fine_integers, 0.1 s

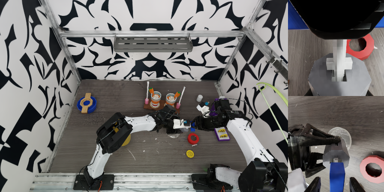R 245 -224 151, 29 54 -79, 11 -84 -53, 39. L 270 -171 75, 9 -76 -64, -96 11 -26, 48. Camera -151 59 883, 64 -1 -77, -1 -100 1
24531,-22410,15097,-25376,-338,-4138,3864,26978,-17052,7522,15566,-19604,9902,4789

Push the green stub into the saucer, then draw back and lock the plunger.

24527,-22410,15081,-25377,-337,-4135,3318,26984,-17050,7520,15567,-19604,9902,512
